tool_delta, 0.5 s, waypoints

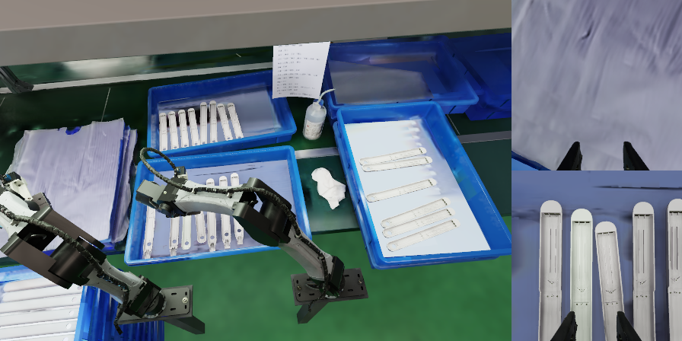R -234 853 430, -4 88 48, 99 -1 11, 35. L -633 774 370, -25 88 41, 84 -1 54, 36. Camera 939, -2 84 55, 100 2 0

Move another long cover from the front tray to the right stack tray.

R488484512499500500501 L500500500500500500499
